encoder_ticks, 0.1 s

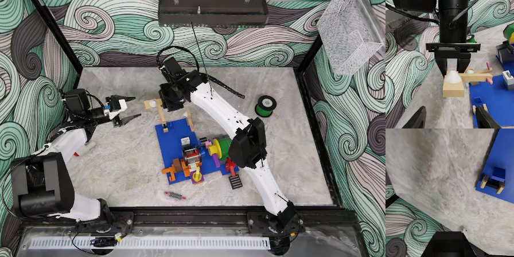R joints 41 140 139 -59 -11 109, 421 109 161, 27 48 -84, -84 -31 -45, 24. L joints 10 88 47 7 71 58, 364 201 214, 42 -89 -18, -84 -31 -44, 59. Camera -90 0 890, 48 -1 -88, 0 -100 1
2519,3636,3631,1382,1923,3293,24,2163,3045,2588,2130,2852,2707,59

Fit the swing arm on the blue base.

2519,3640,3636,1377,1920,3292,0,2159,3043,2587,2124,2862,2714,60
